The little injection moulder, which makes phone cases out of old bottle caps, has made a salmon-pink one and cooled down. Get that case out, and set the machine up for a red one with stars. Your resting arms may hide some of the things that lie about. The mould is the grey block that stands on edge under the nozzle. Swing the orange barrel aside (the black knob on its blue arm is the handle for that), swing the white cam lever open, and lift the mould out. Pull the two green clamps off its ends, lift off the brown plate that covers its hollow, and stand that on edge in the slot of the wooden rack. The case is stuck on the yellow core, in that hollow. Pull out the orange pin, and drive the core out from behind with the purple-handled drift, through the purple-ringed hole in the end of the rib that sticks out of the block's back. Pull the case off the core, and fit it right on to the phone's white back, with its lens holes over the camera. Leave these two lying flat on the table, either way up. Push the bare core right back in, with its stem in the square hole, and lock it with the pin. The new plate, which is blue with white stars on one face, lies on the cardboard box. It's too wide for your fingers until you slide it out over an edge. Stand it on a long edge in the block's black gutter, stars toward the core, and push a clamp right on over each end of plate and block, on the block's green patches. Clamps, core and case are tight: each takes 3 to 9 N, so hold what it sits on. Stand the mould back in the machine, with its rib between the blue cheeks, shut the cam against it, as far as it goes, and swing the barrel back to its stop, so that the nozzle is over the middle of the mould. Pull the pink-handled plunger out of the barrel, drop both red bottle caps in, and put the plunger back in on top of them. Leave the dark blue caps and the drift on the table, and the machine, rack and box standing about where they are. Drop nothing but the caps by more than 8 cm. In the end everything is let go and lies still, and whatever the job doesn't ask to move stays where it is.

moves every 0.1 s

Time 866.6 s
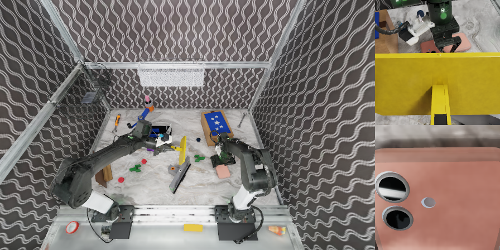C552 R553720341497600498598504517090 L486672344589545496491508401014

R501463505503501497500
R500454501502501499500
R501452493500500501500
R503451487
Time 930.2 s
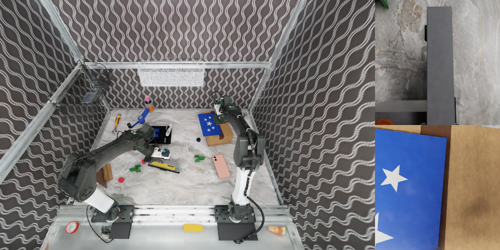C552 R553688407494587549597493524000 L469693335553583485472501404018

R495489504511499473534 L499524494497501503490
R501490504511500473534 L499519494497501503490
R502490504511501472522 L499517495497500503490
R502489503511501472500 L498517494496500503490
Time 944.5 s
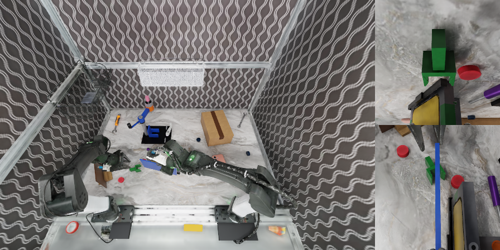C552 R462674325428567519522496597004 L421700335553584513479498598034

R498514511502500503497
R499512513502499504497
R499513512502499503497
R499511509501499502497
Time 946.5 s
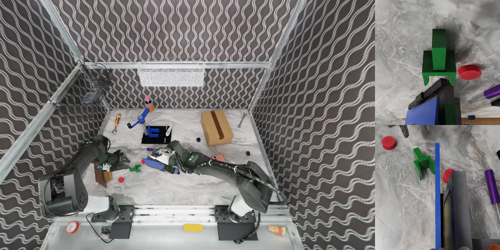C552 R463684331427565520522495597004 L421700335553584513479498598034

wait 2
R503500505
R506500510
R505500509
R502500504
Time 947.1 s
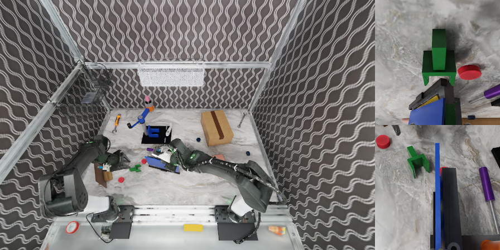C552 R464684333427565521523495597004 L421700335553584513479498598034

hold
hold
R499501500
R499503500
R499505500
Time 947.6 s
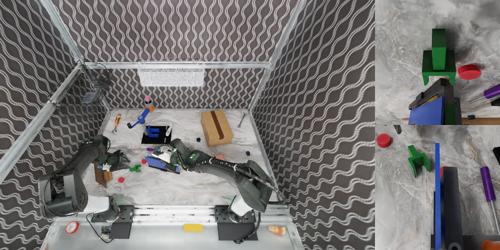C552 R464685333427565520523496597004 L421700335553584513479498598034

R500507500
R500506500
R500504500
hold
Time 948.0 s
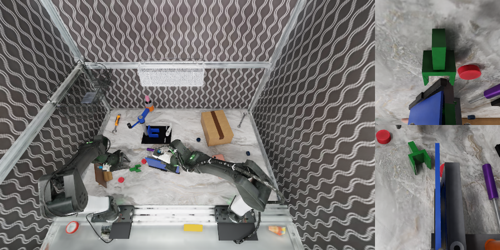C552 R465687333427566520522496597004 L421700335553584513479498598034

hold
hold
hold
R502500500
R504500500499502500497
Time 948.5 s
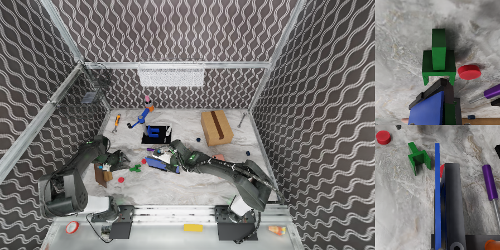C552 R465687333427565520522495597004 L421700335553584513479498598034

R506500501
R507499501499503500497
R506497501
R505497500
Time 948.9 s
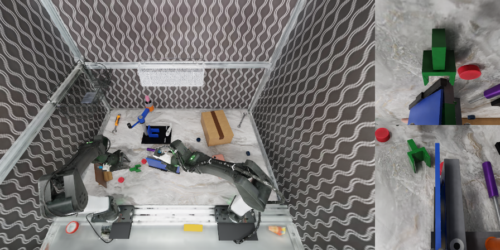C552 R465688333427566520523496597004 L421700335553584513479498598034

R505497500
R505497501
R505497501
R505497500
R500499500498501498497
R496501499497501497497
R494502499497500496497
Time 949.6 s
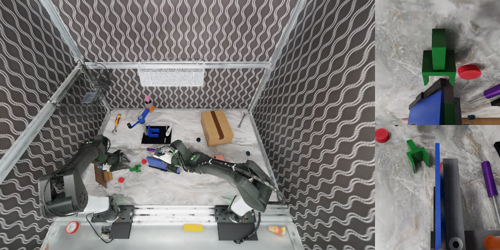C552 R466687333427565520523496597004 L421700335553584513479498598034

R496504500496501494497
R500507503496502493497
R501507503496502494497
R499508503496502494497
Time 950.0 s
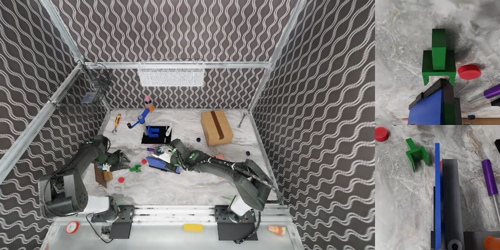C552 R465687334429567519524497597004 L421700335553584513479498598034

R496509503496501493497
R496508502496501493497
R498507502497501495497
R498506501498501497497
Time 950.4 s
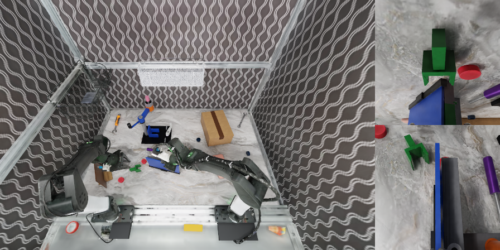C552 R464688334430569518524499597004 L421700335553584513479498598034

R498506502498500498497
R498505501498500498497
R498505501498500498497
R498505501498500498497
R498505501498500498497
R498504501
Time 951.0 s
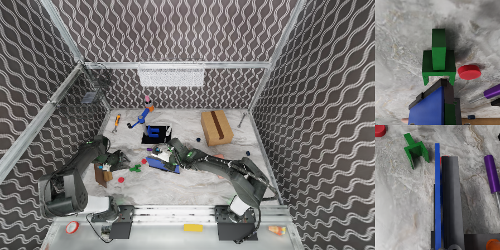C552 R464689334431570518524499597004 L421700335553584513479498598034

R498502501
R499502500
hold
hold
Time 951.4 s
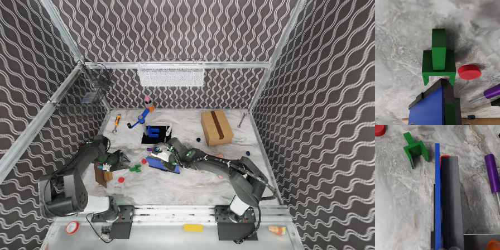C552 R464689335432571517524500597004 L421700335553584513479498598034

hold
R500501500499500500540 L498511500499499504500
R500501500499500500540 L497521500497498509500
R501506502498499497532 L497529500497498511500
R501509505498499495506 L498533499496499512500
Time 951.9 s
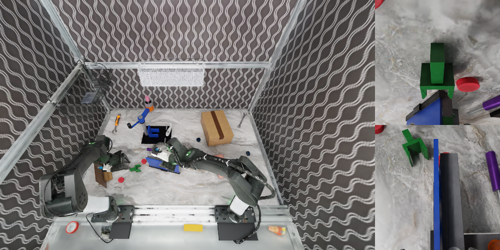C552 R464691335433572517525501597046 L420704335547587512478498598034

R501512508497499494500 L497534500497499512500
R501515507497498493500 L497534501497499512500
R503511503498498495500 L498533501498500510500
R503506499499497496500 L498531502499500509500
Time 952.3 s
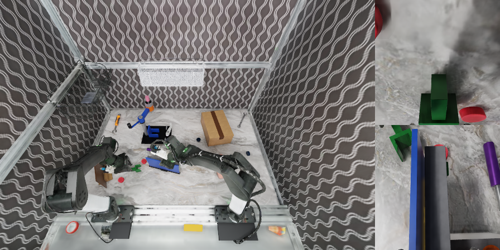C552 R463695338437576515526503597047 L420712335538592510478498598034

R503501497500497498500 L499531501499500508500
R502500497501497499500 L500532499498501508500
R501500498501497499464 L500525499498501506500
R501500498501497499464 L499517499499500504500
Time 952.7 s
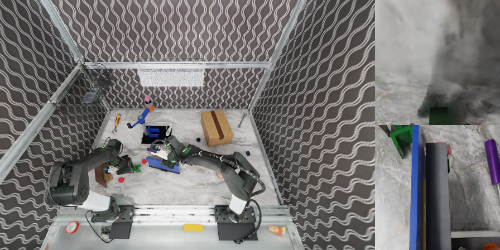C552 R464695338437576514525502597026 L420718336532594509479498598034

R501500498500498499480 L499510499
R501500498500499500490 L500509497
R501500498500499500490 L501508495
R501500498500499500490 L501508495
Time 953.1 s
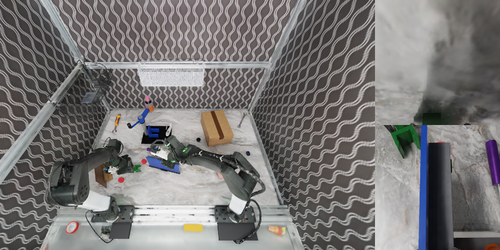C552 R464695338437576514524502597022 L419719336531595510478496598034

R506508495498499496490 L501507495
R511516492496500493490 L501505497
R511516493496500493490 L501504498
R511516493496500494490 L501504498
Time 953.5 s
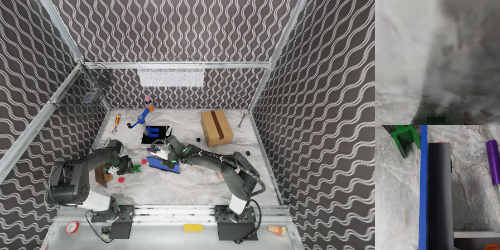C552 R464695338437576514524502597022 L419720336531595510478497598034

R511516493496500494490 L501504498499501500472
R511516493496500494490 L501504498499501500472
R510516493496501494490 L500504499499501500487
R510515493496501494490 L500504499500501501495
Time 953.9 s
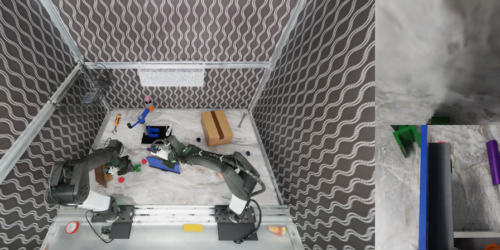C552 R464695338437576514524502597022 L420720335531595509478498598011

R510515493496501494490 L500503499500501501495
R510515493496501494490 L500503499500501501495
R510515493496501494490 L500503499
R509514494497501494490 L500503500
R509514494497501494490 L502489501501503499490
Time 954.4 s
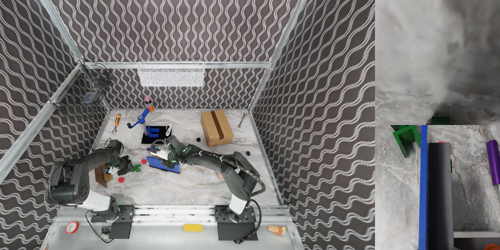C552 R464695338437576514524502597022 L420720335531595509478498598011

R509514494497501494490 L505474503501505498490
R509514494497501494490 L506469504502506497490
R509514494497501494490 L507473509501510497490
R509514494497501494490 L509485509499515496490
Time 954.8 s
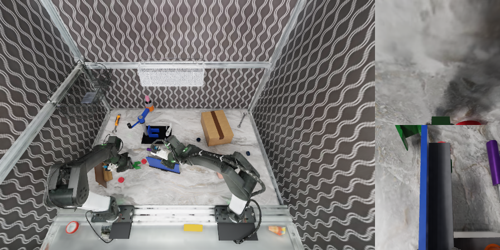C552 R464695338437576514524502597022 L420714338531594509483496598011

R509514494497501494490 L514492512497521494490
R509514494497501494490 L517494515497524492490
R509514494497501494490 L515492511499520492490
R509514494497501494490 L514490510501518492490
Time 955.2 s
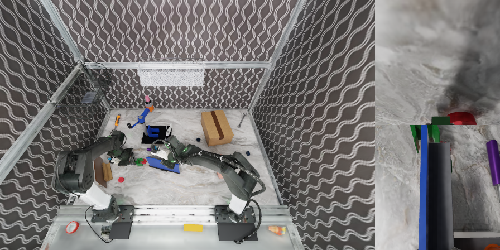C552 R464695338437576514524502597022 L423714343536593501501499600011

R509514494497501494490 L513490507500517493490
R509514494497501494490 L514491508499516493490
R509514494497501494490 L513492508500515493490
R509514494497501494490 L512492504500511494490
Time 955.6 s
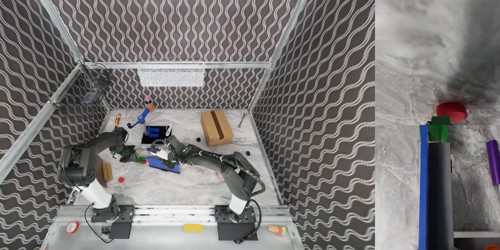C552 R464695338437576514524502597022 L426713347539592496515498599011

R509514494497501494490 L513492500499509495490
R509514494497501494490 L514492500499508495490
R509514494497501494490 L514493501499507495490
R509514494497501494490 L512493501499506495490
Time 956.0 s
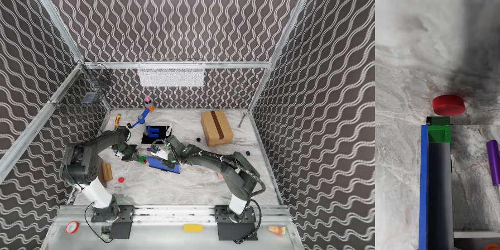C552 R464695338437576514524502597022 L429713348540592494521498598011

R509514494497501494490 L509493500499504496490
R509514494497501494490 L507493499499503496490
R509514494497501494490 L506494498499502496490
R509514494497501494490 L505494499499502496490
R509514494497501494490 L505494499499502497490
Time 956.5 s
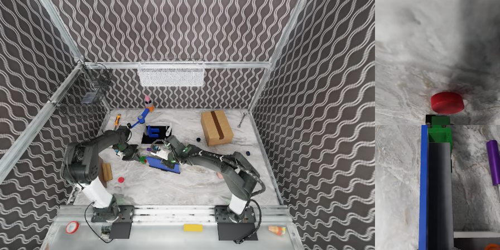C552 R464695338437576514524502597022 L430713348540591493523498597011

R509514494497501494490 L505494499499502497490
R509514494497501494490 L504495499499501497490
R509514494497501494490 L503497498
R509514494497501494490 L501498498
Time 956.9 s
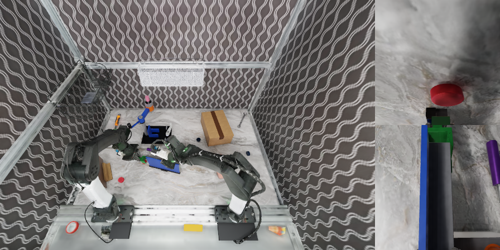C552 R464695338437576514524502597022 L431711348543590491524498597011

R509514494497501494490
R509514494497501494490
R509514494497501494490
R509514494497501494490
R509514494497501494490
R509514494497501494490 L504500500
R509514494497501494490 L508500499500500501490
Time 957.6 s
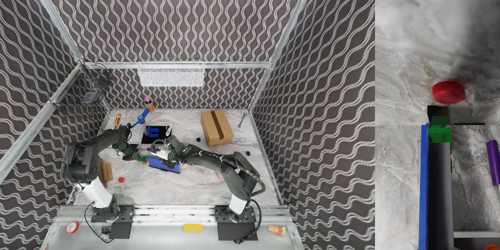C552 R464695338437576514524502597022 L431711347543590491524498597011

R509514494497501494490 L507500500
R509514494497501494490 L505500500
R509514494497501494490
R509514494497501494490
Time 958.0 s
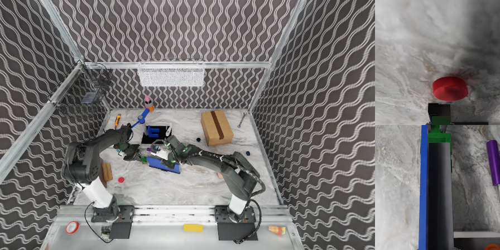C552 R464695338437576514524502597022 L433711347543590490526499597011

R509514494497501494490
R509514494497501494490
R509514494497501494490 L503500501
R509514494497501494490 L506500501
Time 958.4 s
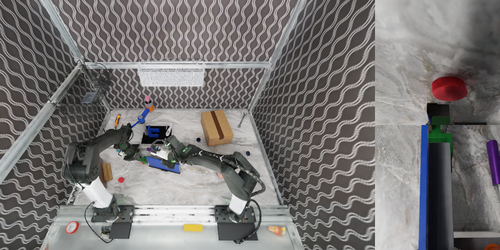C552 R464695338437576514524502597022 L433711347543590490524499597011

R509514494497501494490 L508500500
R509514494497501494490 L508500499
R509514494497501494490 L507500498
R509514494497501494490 L508500497
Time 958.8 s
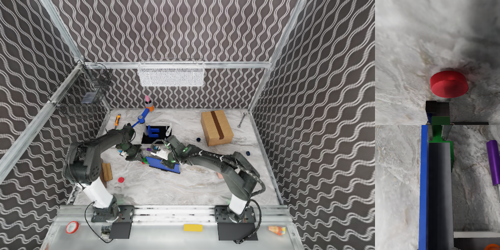C552 R464695338437576514524502597022 L436711346542590489525500597012

R509514494497501494490 L506500498
R509514494497501494490 L504499500
R509514494497501494490 L502499500
R509514494497501494490 L502499500
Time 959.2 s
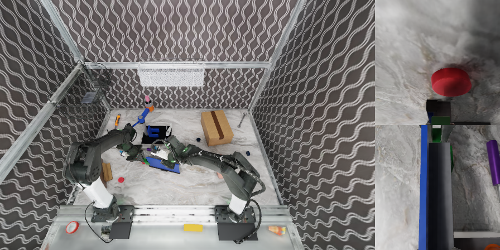C552 R464695338437576514524502597022 L437712346542590489525501597011

R509514494497501495490 L502501499502499500490
R509514494497501495490 L502503497501499501490
R509514494497501494490 L503504497
R509514494497501494490 L503505497
